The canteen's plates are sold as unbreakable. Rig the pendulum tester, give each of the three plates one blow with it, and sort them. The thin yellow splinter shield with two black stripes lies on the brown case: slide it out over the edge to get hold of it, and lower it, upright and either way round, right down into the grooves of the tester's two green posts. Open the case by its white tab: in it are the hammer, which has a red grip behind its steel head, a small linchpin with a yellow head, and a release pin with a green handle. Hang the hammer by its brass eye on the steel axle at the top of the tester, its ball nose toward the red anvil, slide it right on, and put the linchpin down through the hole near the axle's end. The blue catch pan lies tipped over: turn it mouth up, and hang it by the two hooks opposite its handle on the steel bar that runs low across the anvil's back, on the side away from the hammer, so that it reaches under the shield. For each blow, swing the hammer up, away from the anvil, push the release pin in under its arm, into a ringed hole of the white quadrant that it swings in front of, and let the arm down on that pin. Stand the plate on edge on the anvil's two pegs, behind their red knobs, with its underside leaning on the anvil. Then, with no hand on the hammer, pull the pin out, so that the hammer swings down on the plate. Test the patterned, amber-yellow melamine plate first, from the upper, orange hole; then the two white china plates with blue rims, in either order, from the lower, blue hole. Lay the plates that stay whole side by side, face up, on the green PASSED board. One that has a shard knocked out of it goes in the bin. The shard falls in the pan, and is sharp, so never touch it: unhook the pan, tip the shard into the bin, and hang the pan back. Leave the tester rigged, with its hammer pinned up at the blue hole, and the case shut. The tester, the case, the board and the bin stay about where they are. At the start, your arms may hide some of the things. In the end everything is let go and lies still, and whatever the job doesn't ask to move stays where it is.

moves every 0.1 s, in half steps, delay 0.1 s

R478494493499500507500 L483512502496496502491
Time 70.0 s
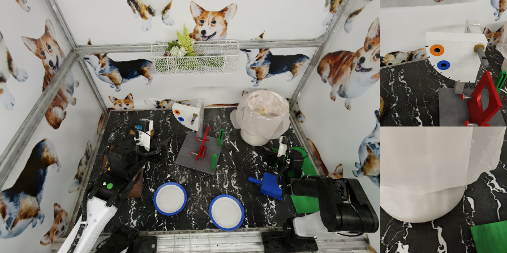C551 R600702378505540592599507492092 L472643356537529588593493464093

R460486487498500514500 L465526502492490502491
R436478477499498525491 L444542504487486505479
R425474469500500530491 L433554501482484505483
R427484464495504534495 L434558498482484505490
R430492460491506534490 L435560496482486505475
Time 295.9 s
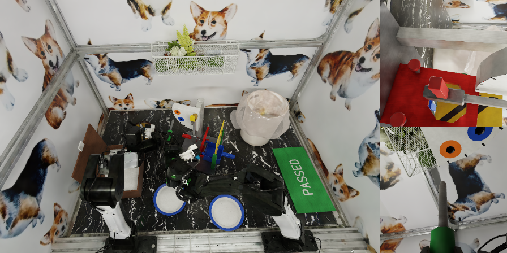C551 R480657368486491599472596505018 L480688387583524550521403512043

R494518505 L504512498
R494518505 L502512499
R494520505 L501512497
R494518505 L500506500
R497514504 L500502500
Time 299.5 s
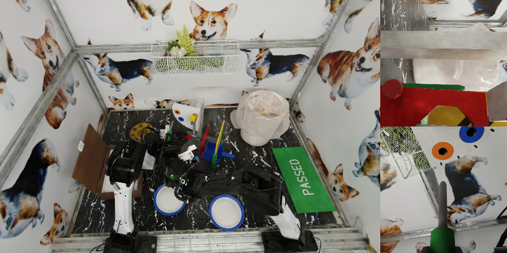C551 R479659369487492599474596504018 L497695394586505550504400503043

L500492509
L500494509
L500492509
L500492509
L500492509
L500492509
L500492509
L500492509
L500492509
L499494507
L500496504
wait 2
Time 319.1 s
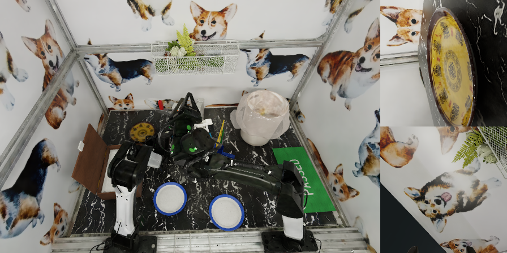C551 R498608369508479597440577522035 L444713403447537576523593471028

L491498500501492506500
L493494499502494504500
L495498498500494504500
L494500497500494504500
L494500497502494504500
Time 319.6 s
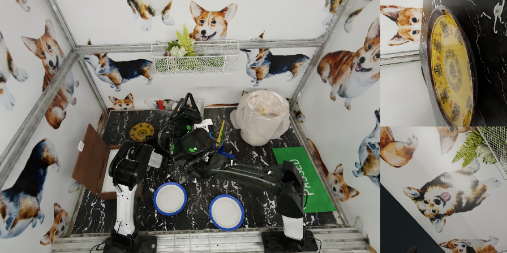C551 R498608369508479598441577521035 L444713403446536576521593471028

L495500498502494504500
L494502497
L494502497
L495504496
L495504496
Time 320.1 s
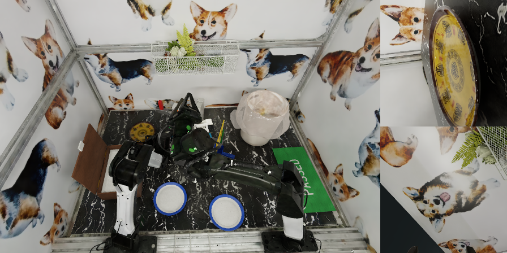C551 R498608369508479598441578521035 L444712403446535576521594472028

L495504496
L495504496
L494512501495496498500
L495520507490496494500
L497518506490496494500
L498524505486498491500
L498532501485500492500
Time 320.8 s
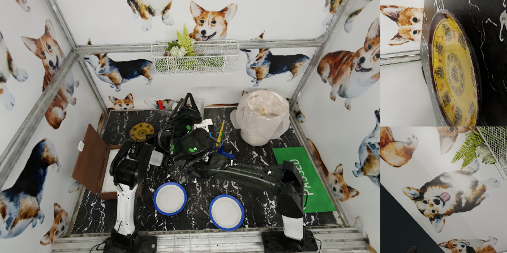C551 R498608369508479598441578521035 L444713405445537575523593471028

L497536504484500490500
L496532502486500491500
L494530501486500491500
L491528500486500491500
L492526502486498491500
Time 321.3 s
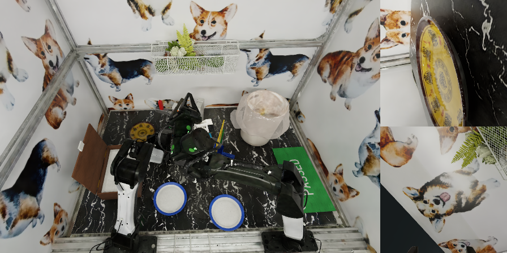C551 R498608369508479598441578521035 L445716406447543573525590465028

L494526501488498490500
L495524498489498492500
L494522497490500494500
L491518496493500495500
L491514496494498497500
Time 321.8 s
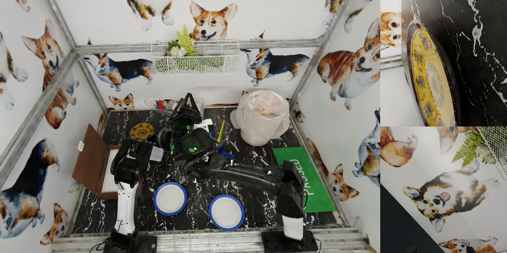C551 R498608369508479598441578521035 L445717407448547571527588462028

L491512496495498496500
L493512495
L494512497
L494512497
L494512497
L494512497
L494512497
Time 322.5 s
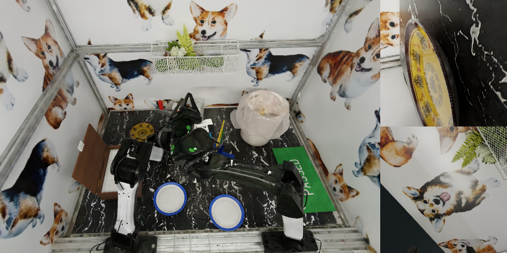C551 R498608369508479598441578521035 L445718407448547571528588462028

L494510497
L495506498
hold
hold
hold
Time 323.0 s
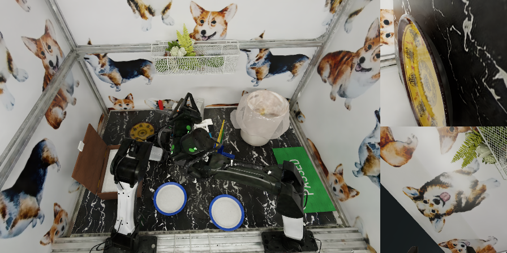C551 R498608369508479598441578521035 L444719406448549570529587460028

L496500505
L493500508
L489502510
L488502511
L490502512
L491500514
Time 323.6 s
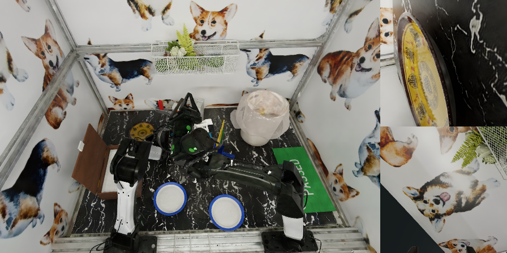C551 R498608369508479598441578521035 L442719408448550569531587461028

L491500514
L490500512
L493500508
L497498506
L500498504
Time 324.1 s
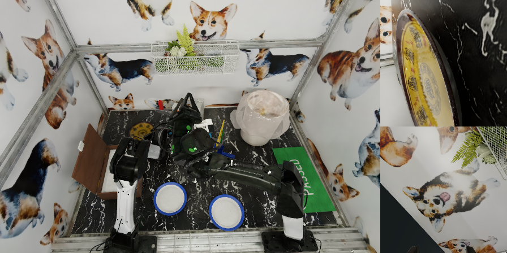C551 R498608369508479598441578521035 L441720409447550569531587461028

L503496505
L503496505
L502496504
L502496504
L501498502
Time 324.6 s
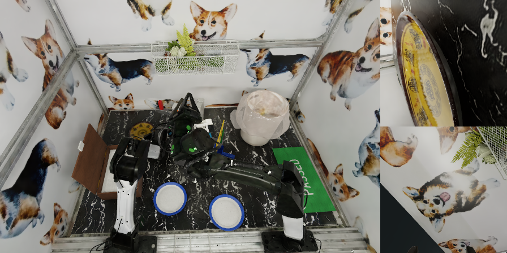C551 R498608369508479598441578521035 L441720410448550569530587460028

L501496502
L501498502
L501498502
L501496502
hold
L501498502
L502498504501502502472
L502498504501502502472
L501488502501502502490
L499474503
L499462503
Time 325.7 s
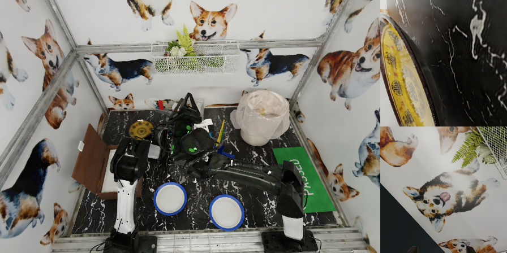C551 R498608369508479598441578521035 L441721409448551569530586458003

L500452504
L499450507507500501497
L501446511512498501497
L500444513513498500497
L500444513513498500497
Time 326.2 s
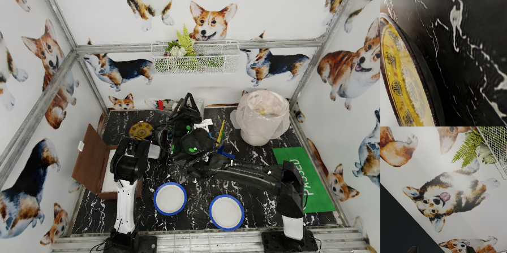C551 R498608369508479598441578521035 L441722408448554567529584455003

L500444513513498500497
L499444512513498500497
L499444512513498500497
L500444513513498500497
L500444513513498500497
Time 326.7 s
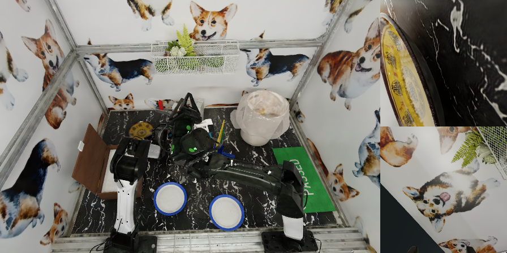C551 R498608369508479598441578521035 L441723408448554566529584454003

L500444513513498500497
L499444512515498499497
L499444512515498499497
L499444512515498499497
L500500500500500500497
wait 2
L498496501
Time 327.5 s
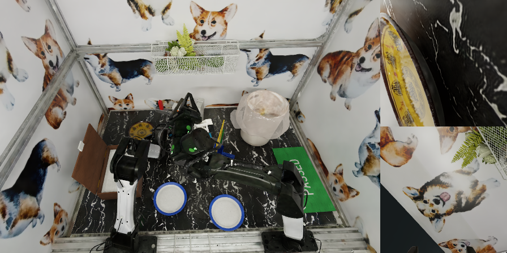C551 R498608369508479598441578521035 L441722409448554567529584454003

hold
L500484504504500500497
L498458510512498501497
L499446512516498501497
L499446512516498501497
L499448512516498501497
L499448512516498501497
L499448512515498499497
L498448510513498500497
L498450510513498500497
L498450510513498500497
L498450510513498500497
L498450510513498500497
L498450510513498500497
L498454510513498500497
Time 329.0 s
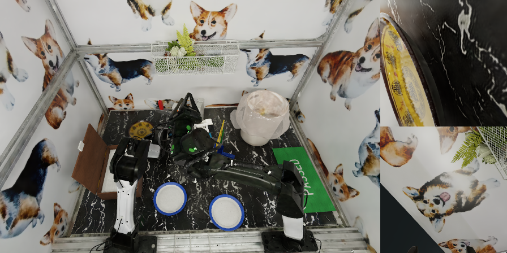C551 R498608369508479598441578521035 L441720409449553568529585456003

L498470505510498502497
L496488502
L496500497
L496502497
L496502497
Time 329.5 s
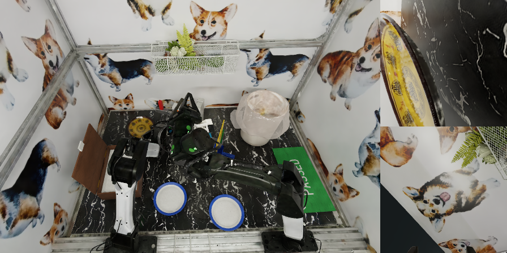C551 R498608369508479598441578521035 L441716410449550570530587460003

L496502497
L496502497
L496502497
L496502497
L498504496
L498506496
L500506496
L500508496
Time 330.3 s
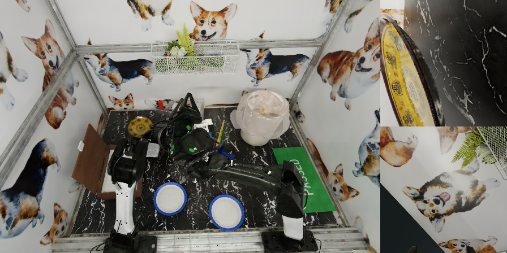C551 R498608369508479598441578521035 L441715411448549570529587461003

L500508496
L499496498505500504497
L498484501509500509497
L497466504517500516497
L498452505524500519497
L500442509529500521497
L499434512532500522497
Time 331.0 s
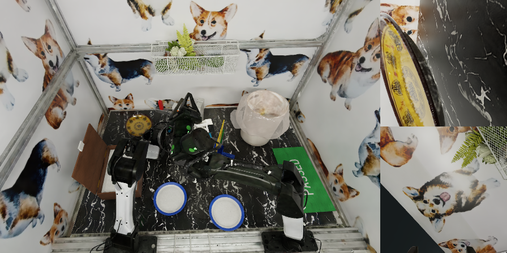C551 R498608369508479598441578521035 L439711411443538573522592469003

L507432510536504522497
L514434506535508520497
L542456485531522511497
L567474468525536505497
L562486472516534501497
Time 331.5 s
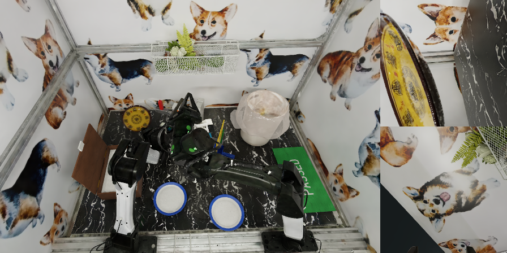C551 R498608369508479598441578521035 L440703409444519581511598485003

L571476472513540495497
L574462468516544492497
L571464463513542491497
L573474453504542491497
L576480447497544490497
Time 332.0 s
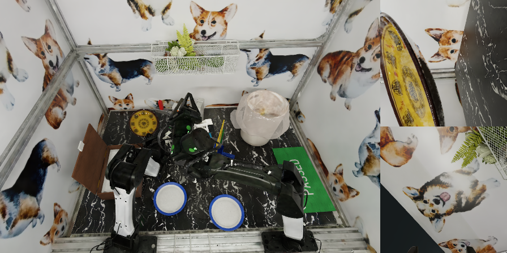C551 R498608369508479598441578521035 L449700400461517591510599486003

L569486446494542492497
L566494441487540489497
L565508435479540486497
L555522445478532489497
L552528439474532484497
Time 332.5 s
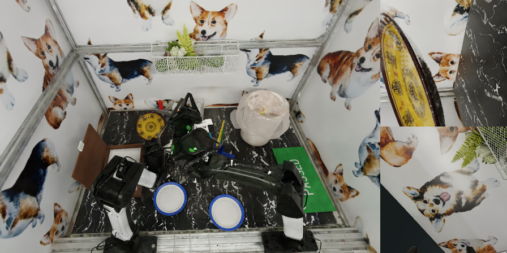C551 R498608369508479598441578521035 L458693387480521596511597481003

L549536434468532483497
L551538420464532478497
L553534416463532472497
L556538417462530466497
L554546413460530462497
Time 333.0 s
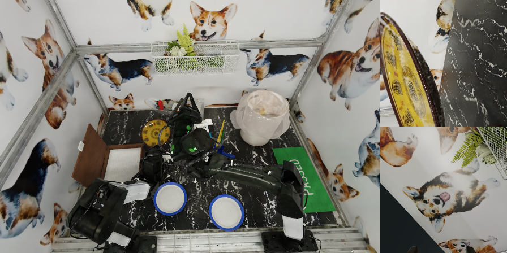C551 R498608369508479598441578521035 L464691375497533594520593468003

L555548415459528456497
L557544419460528453497
L561538426461526451497
L562532429462524448497
L562528436465522450497
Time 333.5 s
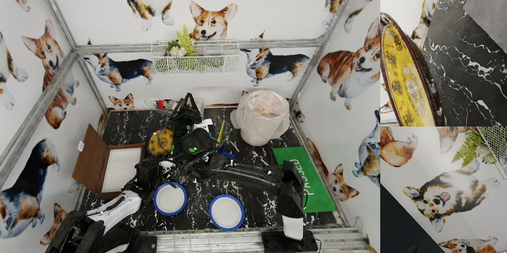C551 R498608369508479598441578521035 L471691363519543588539579453003

L560526442468520451497
L556522448470520455497
L555518454471520457497
L555512458473518457497
L555508458475518457497
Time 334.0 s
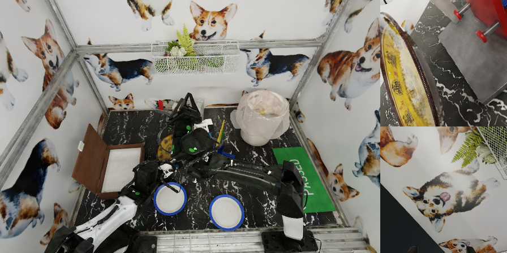C551 R498608369508479598441578521035 L478690356536544582554561443003

L555506458475520457497
L553504459476520458497
L554502461476520458497
L557500462476520458497
L557496462478522457497
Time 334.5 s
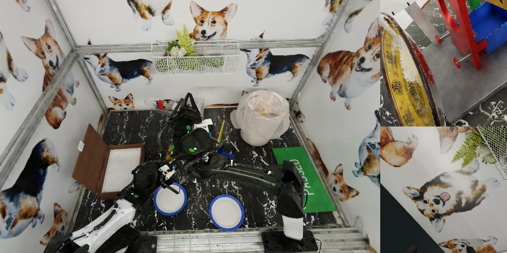C551 R498608369508479598441578521035 L485689351551542575563542434003

L555488462480522456497
L555484462481522456497
L553482463482522457497
L545486470485520467497
L542486472488520472497
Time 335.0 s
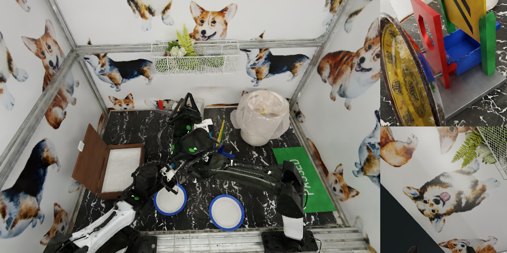C551 R498608369508479598441578521035 L491686347564536568566521428003

L537488472489520474497
L537490472488520477497
L534492471489518479497
L533492472489518479497
L533492472490518480497
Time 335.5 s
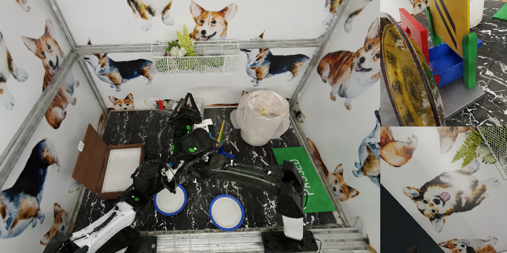C551 R498608369508479598441578521035 L494684345571531564564509424003

L531494473490518480497
L526494477493516486497
L521498480494514489497
L519502484495514494497
L519504484495514496497
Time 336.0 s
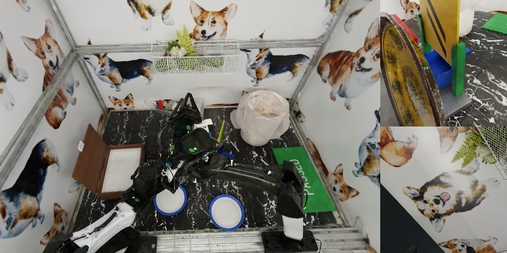C551 R498608369508479598441578521035 L496683344574528561563503422003

L517504485496512497497
L517504485498512496497
L515504485496512497497
L515504485496512497497
L515506485496512497497
L515506485496512497497
L515506485496512497497
L515506485496510497497
L515506485496510497497
L512506489496510497497
